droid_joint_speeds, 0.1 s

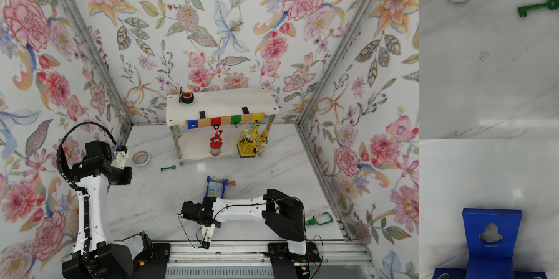R joints 75 113 77 -52 15 -95, 133 36 26, 26 -4 -97, 17 98 1, 55. L joints 22 68 73 -74 9 20, 235 372 222, 39 -1 -92, -1 -100 1, 23. Camera -110 31 878, 64 1 -77, 0 -100 -1

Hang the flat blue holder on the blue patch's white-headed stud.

[0.00, 0.00, -0.01, 0.01, 0.00, 0.00, 0.39, 0.00, 0.00, 0.00, 0.00, 0.00, 0.00, 0.74]
